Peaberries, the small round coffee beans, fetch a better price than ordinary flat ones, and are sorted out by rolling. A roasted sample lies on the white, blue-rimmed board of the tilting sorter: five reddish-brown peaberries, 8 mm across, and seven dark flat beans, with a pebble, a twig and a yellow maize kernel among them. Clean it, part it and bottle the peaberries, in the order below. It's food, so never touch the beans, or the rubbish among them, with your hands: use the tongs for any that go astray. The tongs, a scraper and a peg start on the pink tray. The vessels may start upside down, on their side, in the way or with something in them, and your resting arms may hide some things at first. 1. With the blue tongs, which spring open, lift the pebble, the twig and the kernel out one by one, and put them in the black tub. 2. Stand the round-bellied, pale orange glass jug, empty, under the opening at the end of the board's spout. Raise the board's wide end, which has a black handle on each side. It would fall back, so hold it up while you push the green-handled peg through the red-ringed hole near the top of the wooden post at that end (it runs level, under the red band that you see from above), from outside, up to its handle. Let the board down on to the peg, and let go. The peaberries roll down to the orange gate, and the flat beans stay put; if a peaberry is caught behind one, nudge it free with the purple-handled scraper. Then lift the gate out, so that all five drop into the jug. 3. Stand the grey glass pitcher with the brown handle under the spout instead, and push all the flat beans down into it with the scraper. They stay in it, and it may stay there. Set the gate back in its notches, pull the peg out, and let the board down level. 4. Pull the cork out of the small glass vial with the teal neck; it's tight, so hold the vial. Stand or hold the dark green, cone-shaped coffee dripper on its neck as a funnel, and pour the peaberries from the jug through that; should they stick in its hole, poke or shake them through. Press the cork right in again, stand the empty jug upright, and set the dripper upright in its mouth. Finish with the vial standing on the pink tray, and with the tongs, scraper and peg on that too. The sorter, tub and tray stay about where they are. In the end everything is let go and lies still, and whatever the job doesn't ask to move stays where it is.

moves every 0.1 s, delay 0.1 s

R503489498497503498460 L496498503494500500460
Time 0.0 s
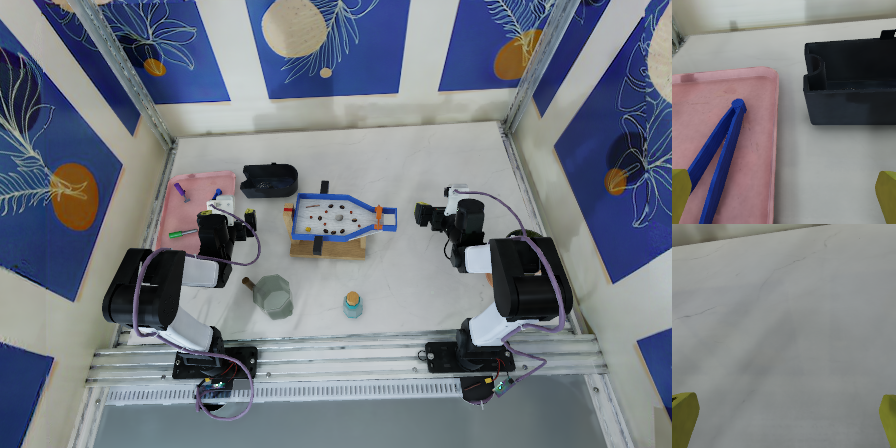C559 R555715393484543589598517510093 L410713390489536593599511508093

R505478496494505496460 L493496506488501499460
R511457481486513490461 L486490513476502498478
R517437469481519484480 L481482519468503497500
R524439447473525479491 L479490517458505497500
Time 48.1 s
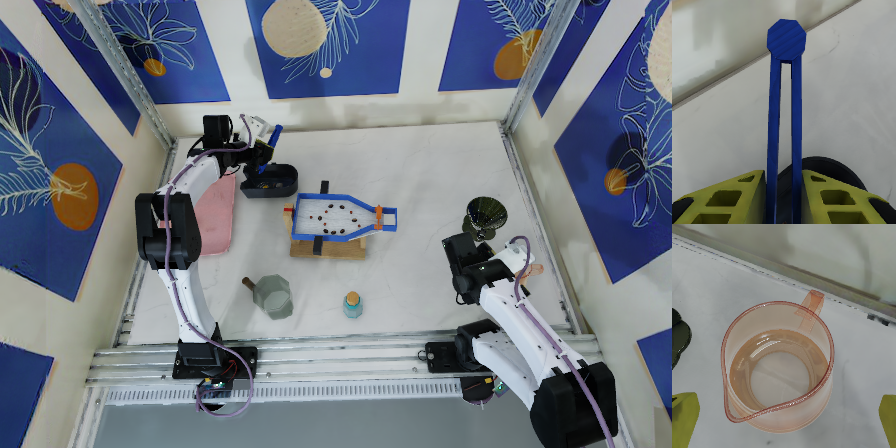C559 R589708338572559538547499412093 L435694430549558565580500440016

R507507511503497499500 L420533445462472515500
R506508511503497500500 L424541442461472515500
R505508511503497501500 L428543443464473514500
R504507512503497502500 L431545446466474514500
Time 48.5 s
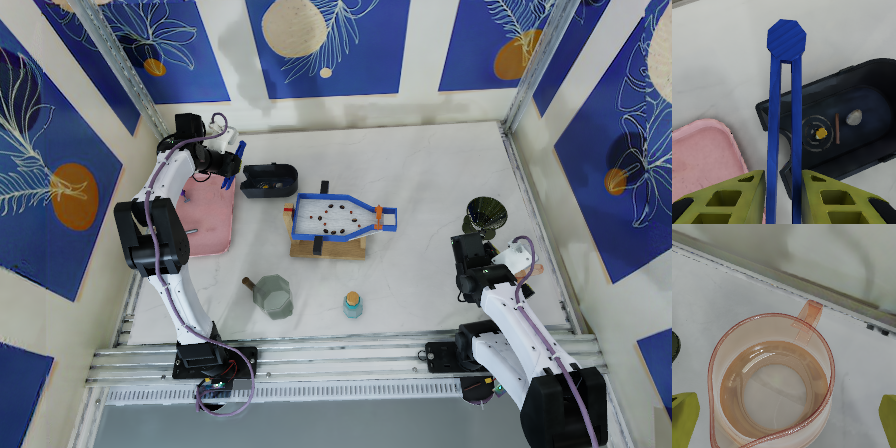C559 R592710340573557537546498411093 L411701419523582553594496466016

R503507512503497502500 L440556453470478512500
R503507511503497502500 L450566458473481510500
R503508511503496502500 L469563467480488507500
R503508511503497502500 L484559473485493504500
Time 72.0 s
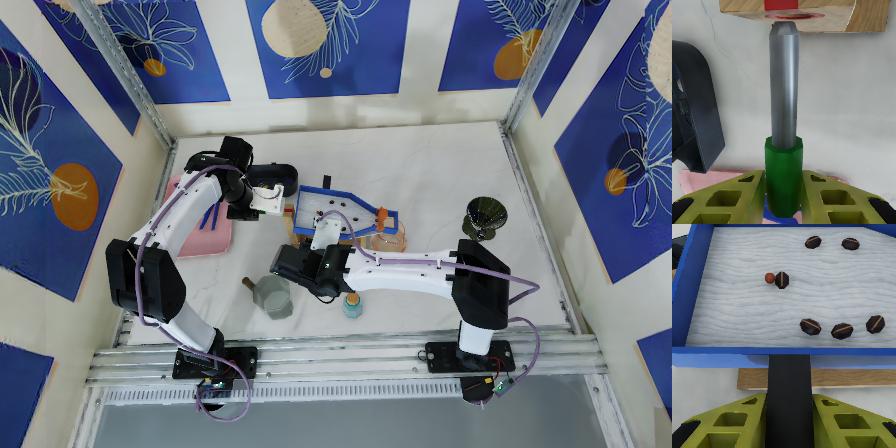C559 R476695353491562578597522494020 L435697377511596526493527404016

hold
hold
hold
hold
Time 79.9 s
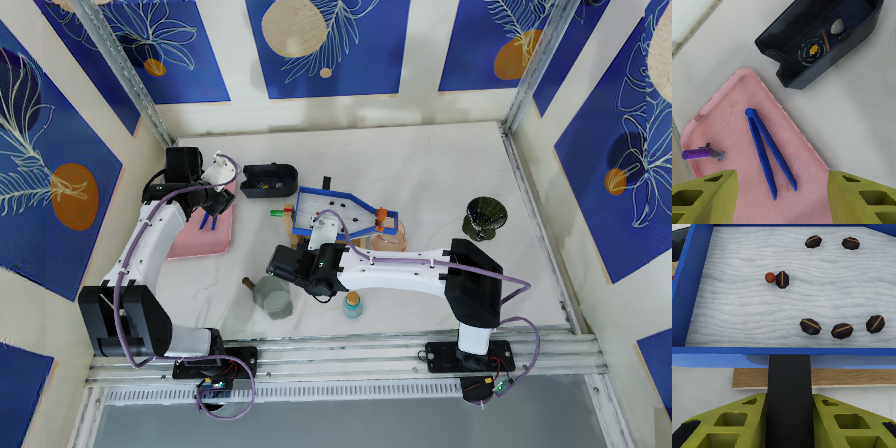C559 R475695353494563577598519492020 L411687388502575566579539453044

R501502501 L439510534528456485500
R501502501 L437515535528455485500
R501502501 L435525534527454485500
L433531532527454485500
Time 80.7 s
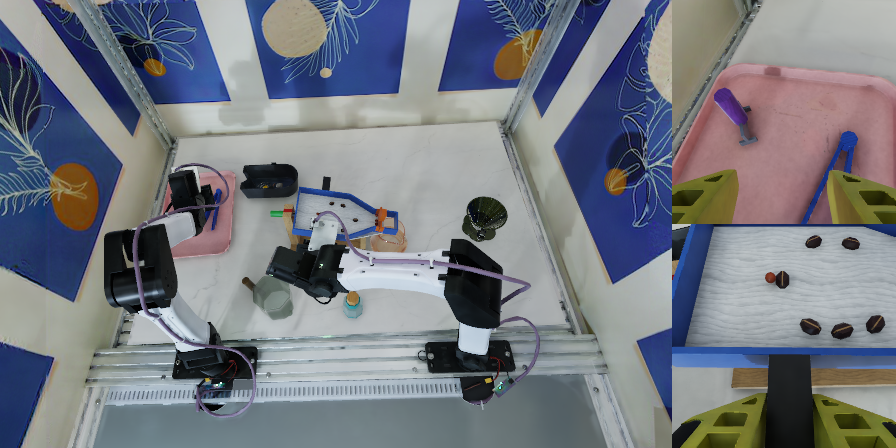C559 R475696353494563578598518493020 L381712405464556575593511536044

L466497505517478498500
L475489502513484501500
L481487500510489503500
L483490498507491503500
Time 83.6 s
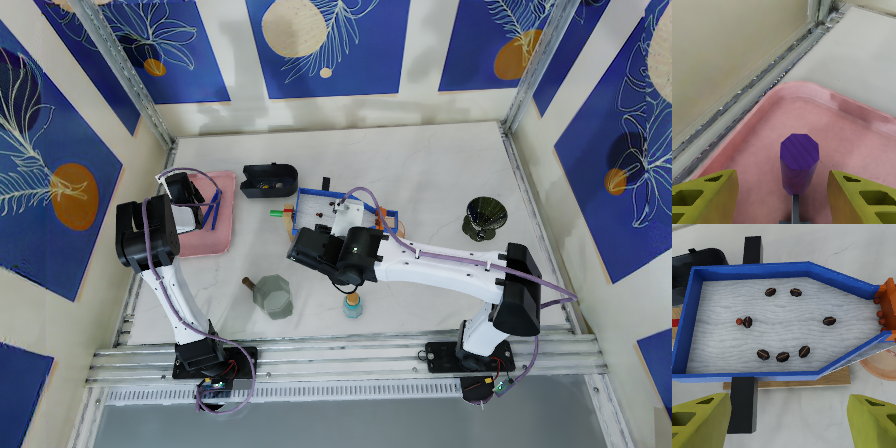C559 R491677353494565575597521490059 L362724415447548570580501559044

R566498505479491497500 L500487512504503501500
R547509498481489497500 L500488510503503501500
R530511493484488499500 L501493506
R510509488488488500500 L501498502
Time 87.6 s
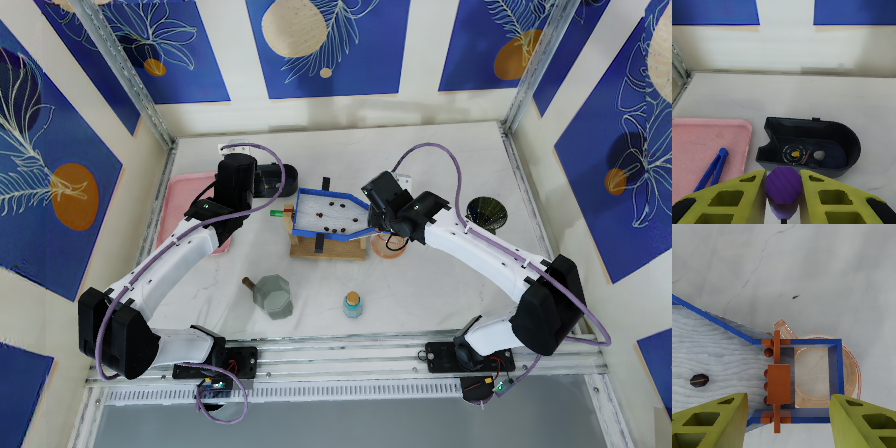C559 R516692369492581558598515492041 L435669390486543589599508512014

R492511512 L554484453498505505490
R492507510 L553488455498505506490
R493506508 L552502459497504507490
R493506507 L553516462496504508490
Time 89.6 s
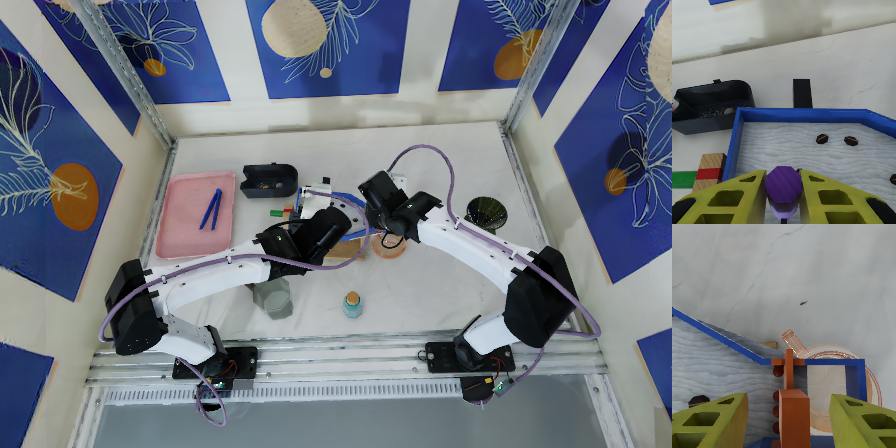C559 R514695373491581558598516493041 L475677367499545589599515493014

hold
L498505501
L496509502500500502490
L496512502
L497512503
L498510504
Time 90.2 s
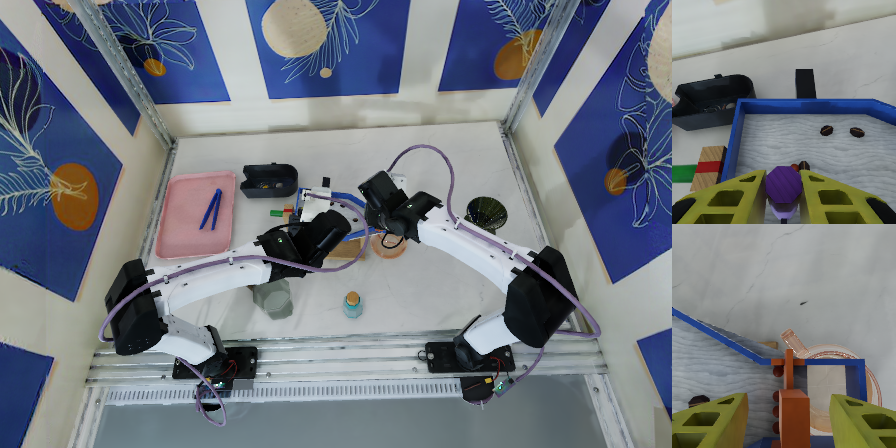C559 R514695373491581558598516493041 L474681367498546589598517493014

L499509504
L499509504
L500507504
L500504504
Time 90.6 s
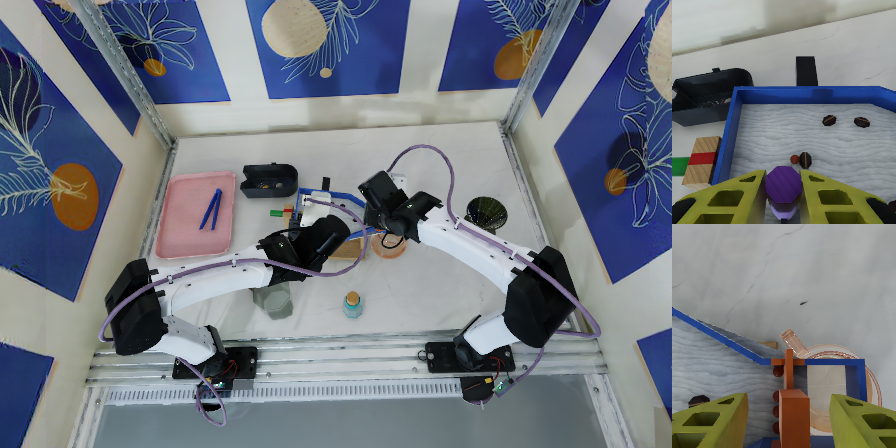C559 R514695373491581558598516493041 L474684366499546589598517493014

L500502504
L500502503
L499502503
L499502505
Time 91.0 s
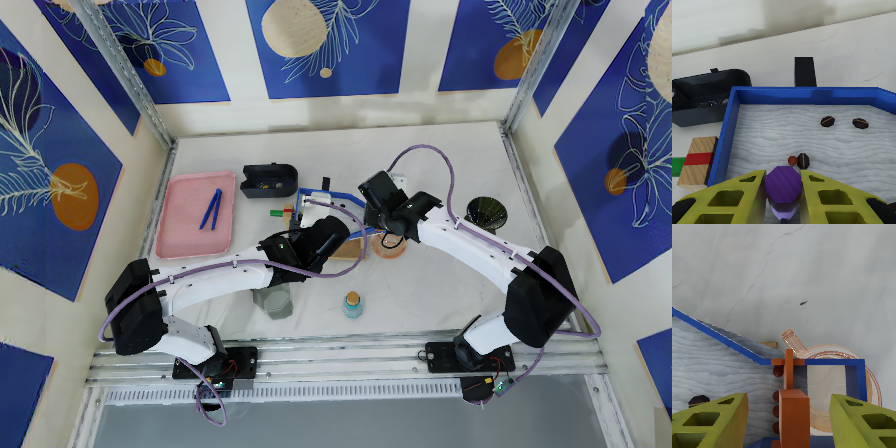C559 R514695373491581558598516493041 L474685367499545589599516493014

L500501508
L500501509
L502502509
L504502508
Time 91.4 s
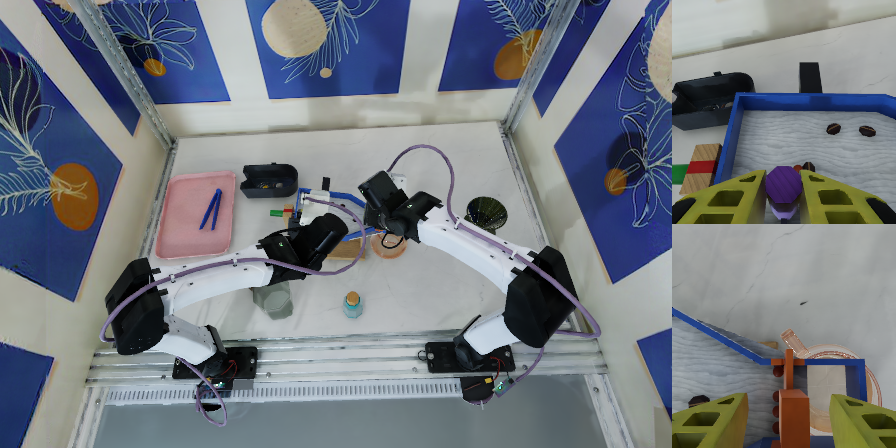C559 R514695373491581558598516493041 L473684369498544590599516494014

L505502508
L505502508499503500490
L505502509498503500490
L505502507498503500490
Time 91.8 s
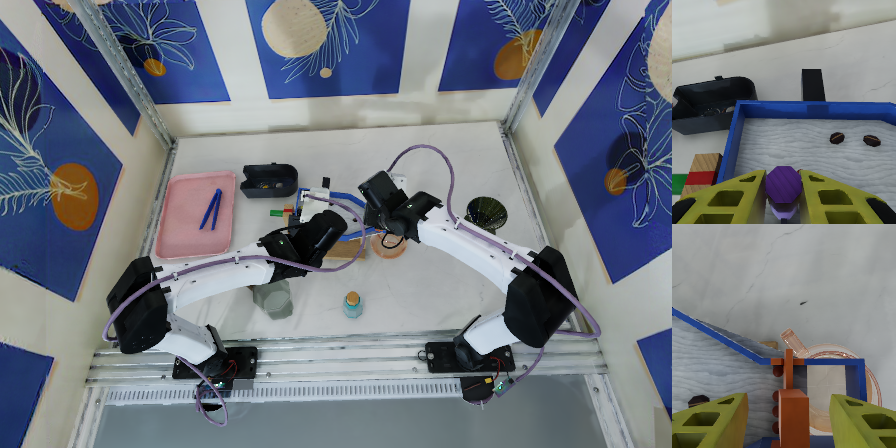C559 R514695373491581558598516493041 L473684371498543590599516495014

L505502504498503500490
L506502502498503500490
L505502502498502500490
L505502502498502499490
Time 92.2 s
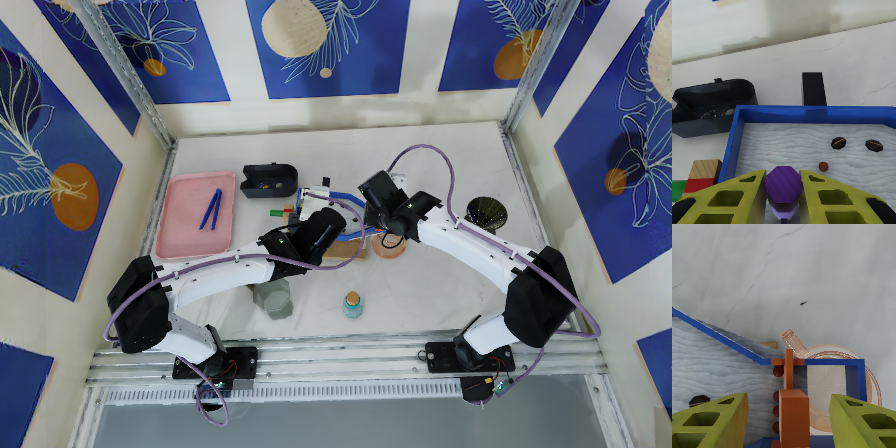C559 R514695373491581558598516493041 L473684372498543590598517495014

L505502502498502499490
L505502501498502499490
L505502501
L504502500
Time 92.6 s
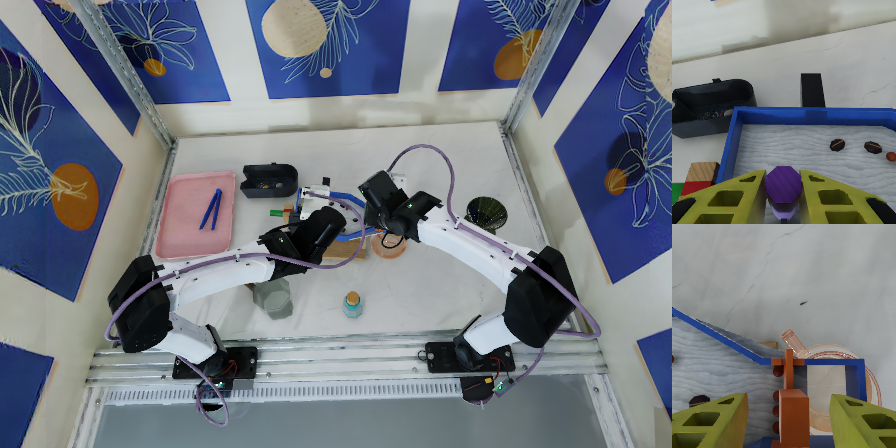C559 R514695373491581558598516493041 L473684372498543590599516494014

L503502499
L502501498
L501501498
hold
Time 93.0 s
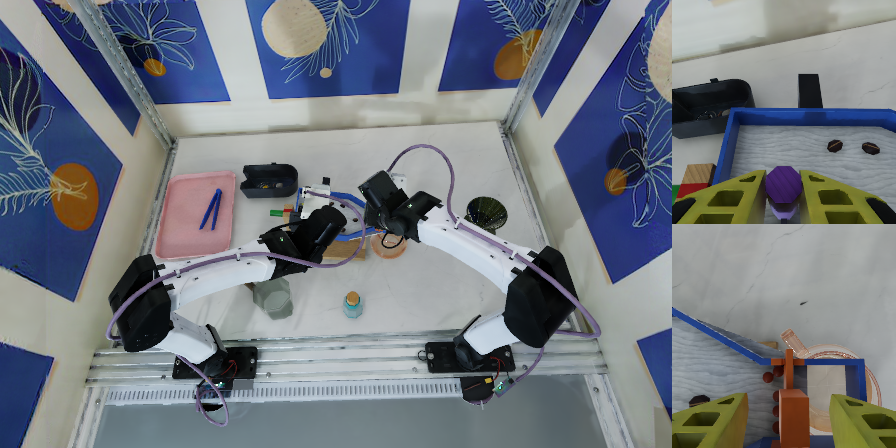C559 R514695373491581558598516493041 L474684373499544590599516494014

hold
hold
hold
hold
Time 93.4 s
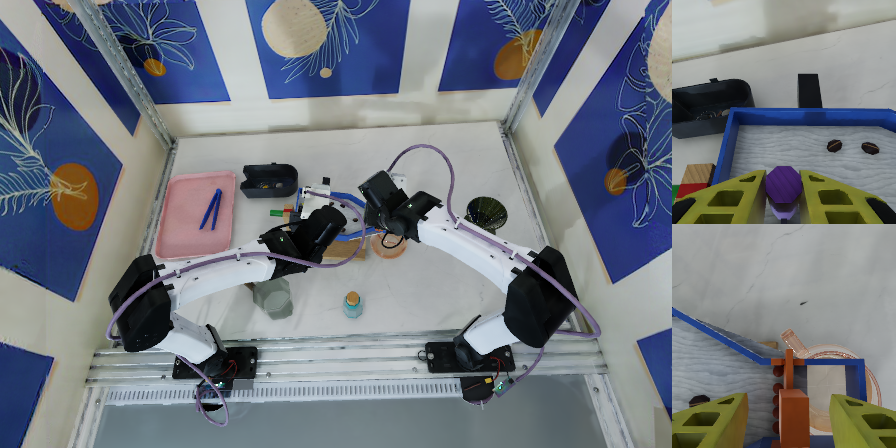C559 R514695373491581558598516493041 L474684373499544590599516494014

R500500500500499500460 L501491499
R500500500500499500460 L502482500
R500500500500499500484 L501469500
R500500500500499500490 L499457502
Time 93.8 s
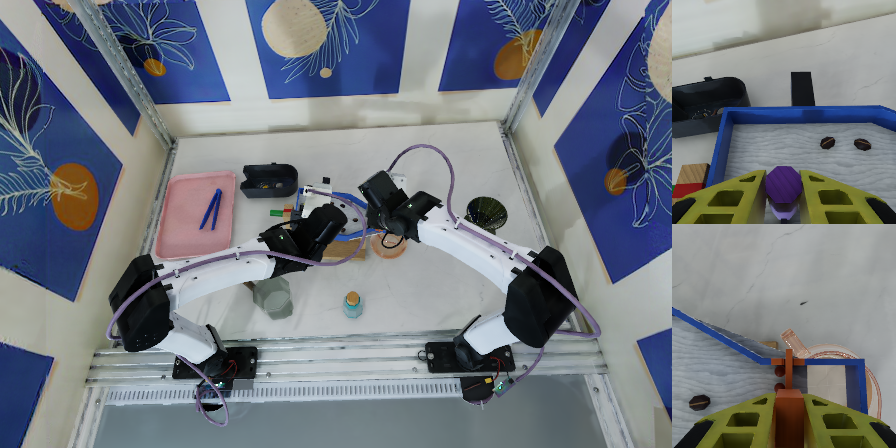C559 R514695373491581558598516493011 L475683372501546589598516491014

R500500500500500500490 L479447503502496500490
R500500500500500500490 L460442504502494500490
R501494500 L433453504502492500490
R503488500 L413458505503490498490
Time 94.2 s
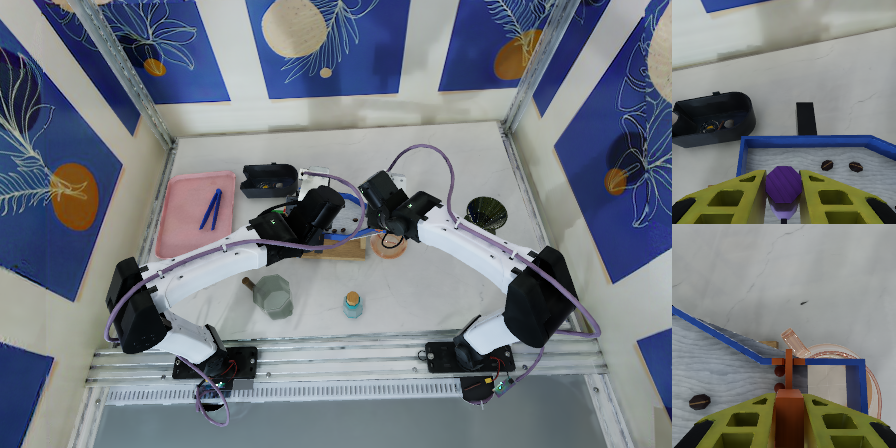C559 R514695372491581558598516493011 L472671374501547588599514492014

R504480500 L406474504504490497490
R505476499 L408494502503491499490
R508473493501499500490 L415512503501493500490
R510471485 L422514507503495499490
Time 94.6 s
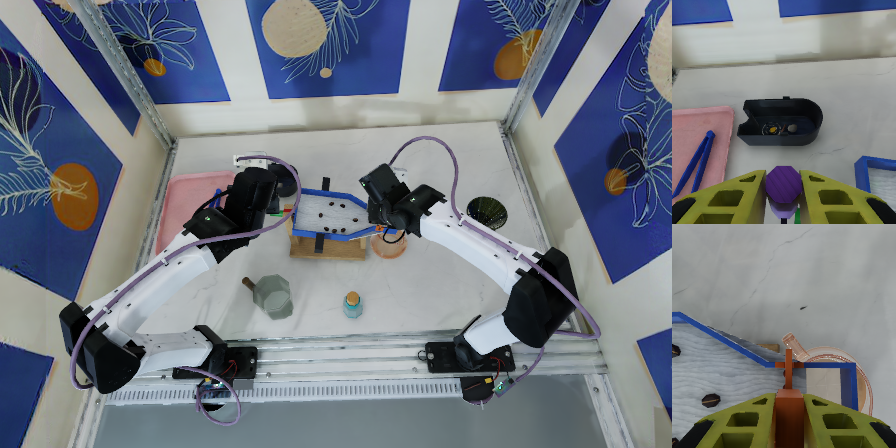C559 R514690373491581558598516493011 L440665376489547587599510506014

R514473470501496499490 L427513509506497497490
R517473459501494498490 L430510511509498496490
R519480443501491497490 L435511512511499496490
R520491430501489494490 L438512515512500497490
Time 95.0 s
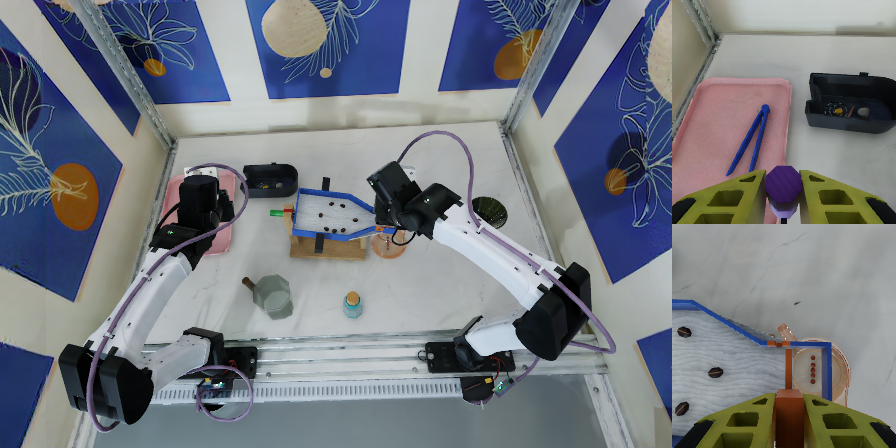C559 R517682366489580559599516497011 L410678377480553582598508519014

R518521427499487490490 L441516516513501498490
R517544431499488488490 L442519518513502499490
R509566451500491488490 L445527520512502501490
R501574468502493490490 L448531520513502502490
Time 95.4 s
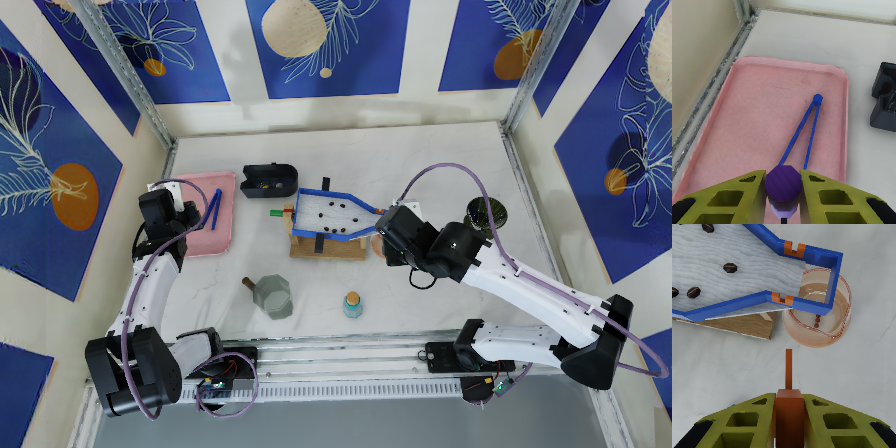C559 R519687343482582555598511517012 L387692378477555580596502527014

R491572488504496494490 L459535519514503504490
R481566499507497499490 L466536519515503506490
R479552507508499503490 L479524518515503508490
R482542509508501505490 L486511517516502509490
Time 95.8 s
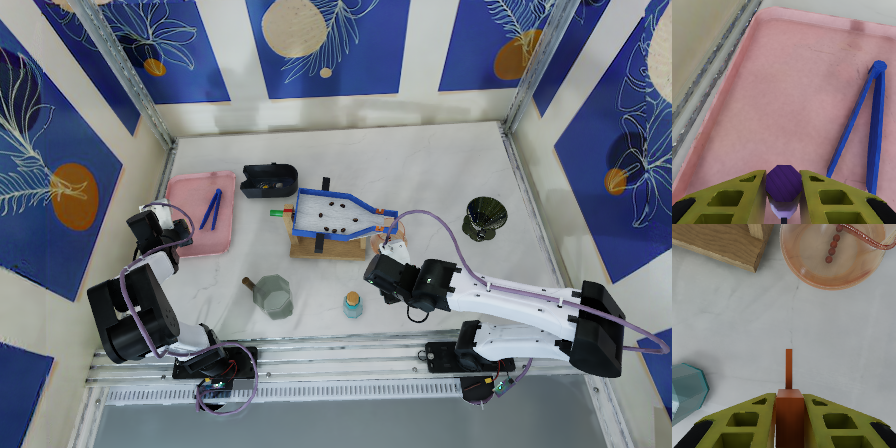C559 R518713334487586549596498528012 L374716379479559578596496529014

R486525510508502506490 L491491516517502510490
R490517509508502506490 L493490511514501509490
R494513507507503505490 L494494506510500507490
R499513506506503503490 L495497503507499506490
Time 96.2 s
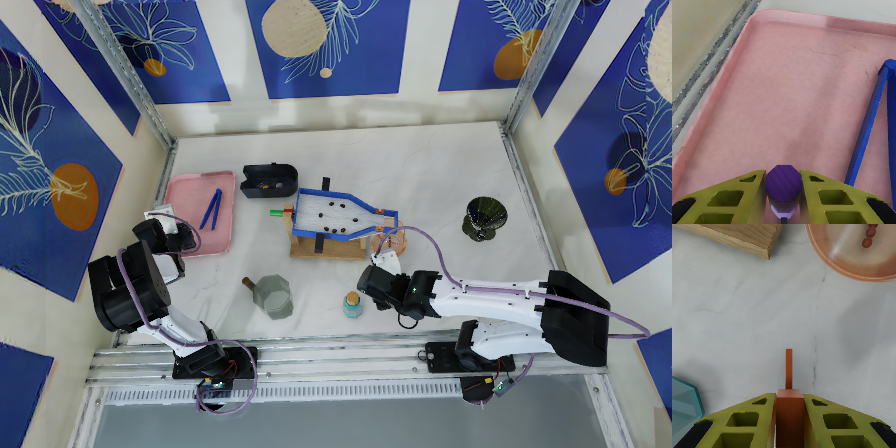C559 R514722335484585551596501529012 L372720383479551584597497526014

R501509504505503501490 L495499501505499505490
R503506504505503501490 L496502498504499504490
R504503503505503500490 L497501497503499503490
R506504502504503500490 L498501496502499503490
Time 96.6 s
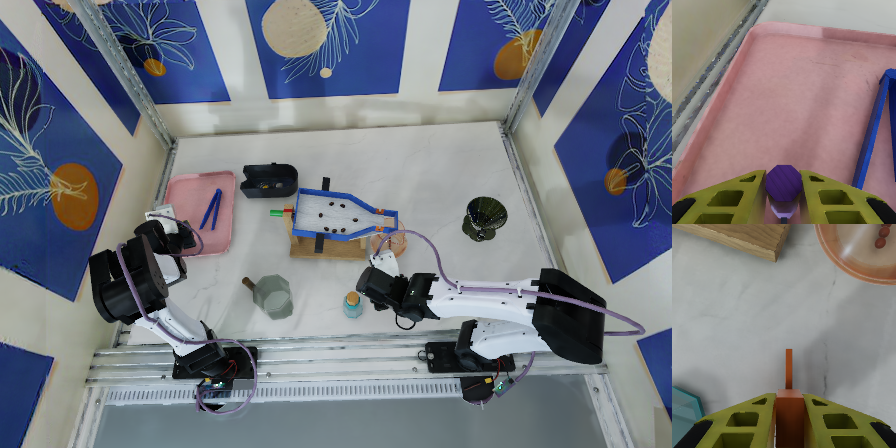C559 R513724336482583552596502529012 L372720384478547586597498525014

R507504502504503499490 L498502495501498502490
R507504501504503499490 L498502495
R506503501503502499490 L498502495
R503501502 L498502495
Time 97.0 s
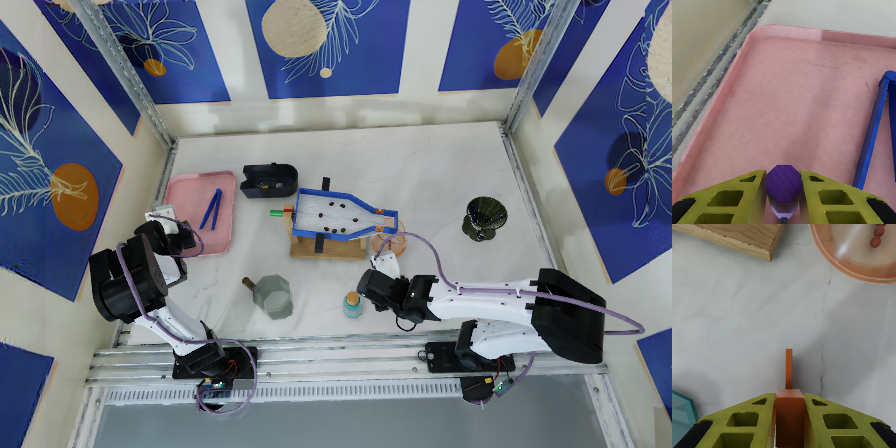C559 R514725336483583554596501528012 L372720384478546586597498525014

R502500502 L497502496
L497502497
L497502497
L497502497
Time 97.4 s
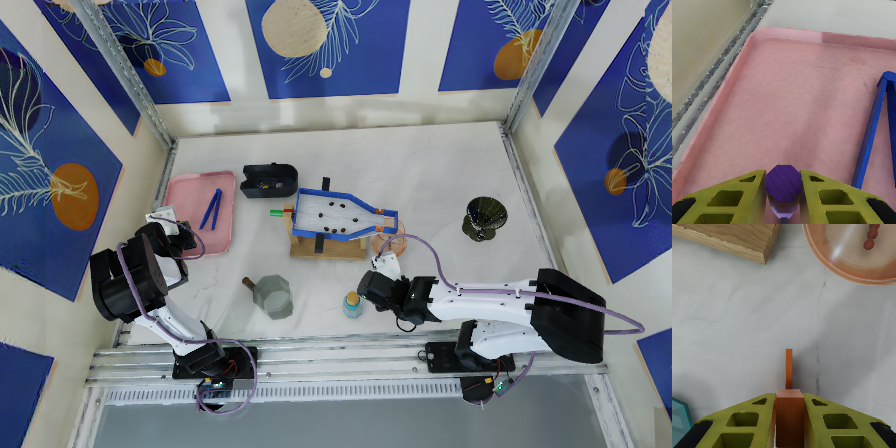C559 R514725336484582556596501527012 L372720384478544587597499525014

L498502498
L498502498
L498502498
L498502498
L498502498
L499502498
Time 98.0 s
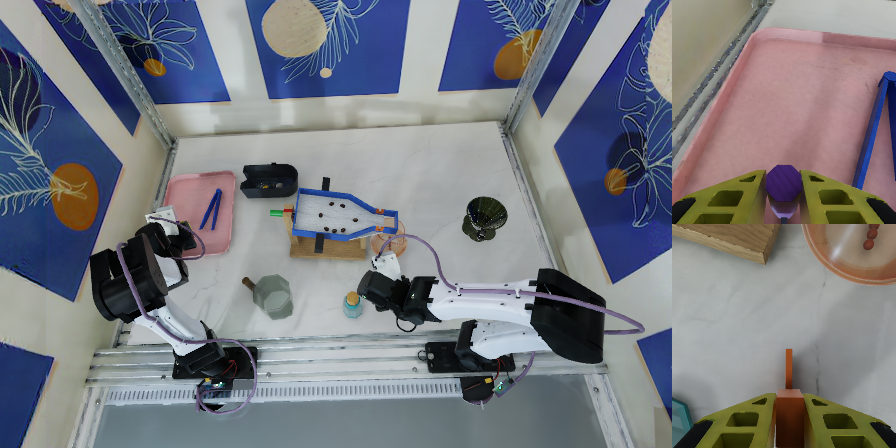C559 R514725336484582556596501527012 L372720384478544587597499526014

L499502498
L499502499
L500502499
L500502499
L500502499
L500502499
L500502499
L500502499
L500502499
R500500499500500500536 L500502499499500500534
